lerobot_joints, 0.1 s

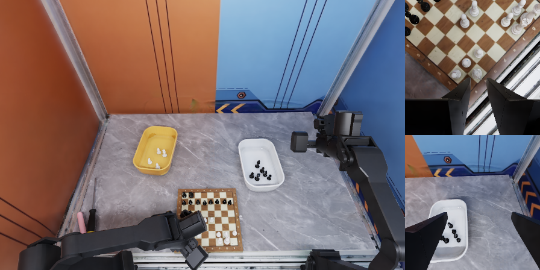R joints -1 69 74 -44 0 1, 352 -307 298, 78 0 -62, -1 -100 -1, 86. L joints -70 64 36 -44 -7 -21, 97 105 66, 22 -24 -95, -74 -68 0, 21. Camera -128 55 878, 65 0 -76, 0 -100 0
{"right_j1.pos": -0.6, "right_j2.pos": 69.2, "right_j3.pos": 74.3, "right_j4.pos": -43.8, "right_j5.pos": -0.5, "right_j6.pos": 0.6, "right_grip.pos": 100, "left_j1.pos": -69.5, "left_j2.pos": 64.3, "left_j3.pos": 36.0, "left_j4.pos": -44.2, "left_j5.pos": -7.1, "left_j6.pos": -20.8, "left_grip.pos": 24}

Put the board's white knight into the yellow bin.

{"right_j1.pos": -0.6, "right_j2.pos": 69.2, "right_j3.pos": 74.3, "right_j4.pos": -43.8, "right_j5.pos": -0.5, "right_j6.pos": 0.6, "right_grip.pos": 100, "left_j1.pos": -70.7, "left_j2.pos": 65.3, "left_j3.pos": 36.7, "left_j4.pos": -44.5, "left_j5.pos": -8.7, "left_j6.pos": -26.2, "left_grip.pos": 24}
